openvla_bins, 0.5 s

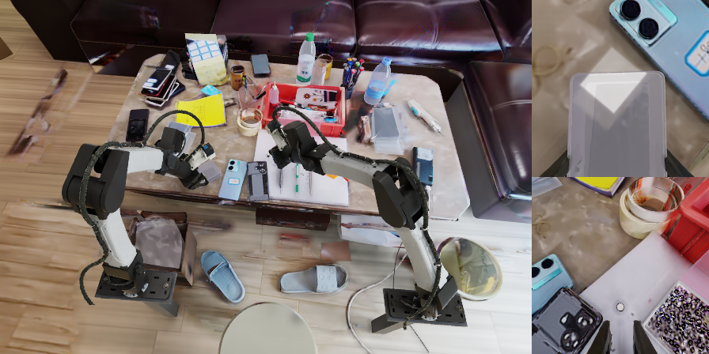R 27 -89 1078, -50 -15 85, 76 -54 36, 20. L -222 -2 1091, 40 23 89, 58 69 -44, 62. Camera 944, 1 -53 -85

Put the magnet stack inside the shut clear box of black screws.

128 128 128 128 128 128 54 128 128 128 128 128 128 215
